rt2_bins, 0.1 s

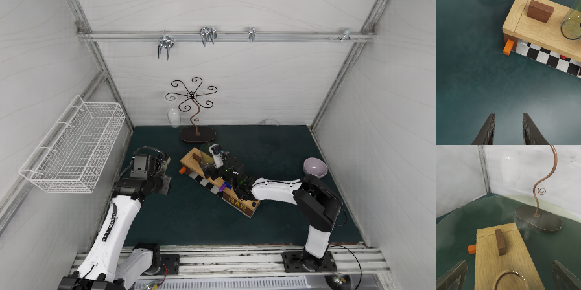R 378 83 180, 77 59 -26, 61 -80 0, 94. L 261 262 192, 55 -16 -82, -27 -96 1, 30. Camera -135 66 887, 64 -2 -76, -2 -100 1

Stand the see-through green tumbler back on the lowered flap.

0 124 125 129 128 128 128 1 128 128 128 128 128 128 173
